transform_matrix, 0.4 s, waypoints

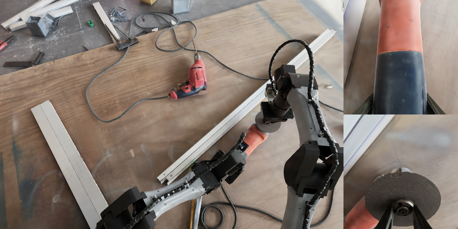R 465 -383 106, 4 -5 -100, -6 -100 5, 28. L 330 -230 43, 46 -51 -73, -74 -67 0, 62. Camera 78 -15 865, 49 0 -87, -3 -100 -2
right matrix: 0.997 -0.062 0.037 0.465 -0.060 -0.997 -0.048 -0.383 0.040 0.046 -0.998 0.106; gripper: 0.028
left matrix: 0.489 -0.741 0.460 0.330 -0.538 -0.671 -0.509 -0.230 0.686 0.001 -0.727 0.043; gripper: 0.062

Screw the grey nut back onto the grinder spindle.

right matrix: 0.584 -0.811 0.040 0.466 -0.810 -0.585 -0.043 -0.382 0.058 -0.007 -0.998 0.107; gripper: 0.020
left matrix: 0.489 -0.741 0.460 0.330 -0.539 -0.671 -0.509 -0.230 0.686 0.001 -0.728 0.043; gripper: 0.055
